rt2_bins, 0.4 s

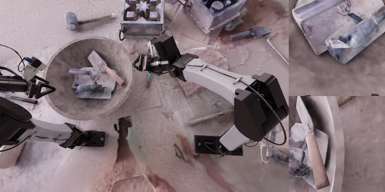R 330 55 148, 24 70 -68, 15 -71 -68, 79. L 211 447 166, 25 -49 -83, -56 -78 29, 58. Camera 19 12 762, 27 3 -96, 5 -100 -2

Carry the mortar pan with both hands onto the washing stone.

0 128 128 128 128 128 128 34 125 152 126 104 141 176 81
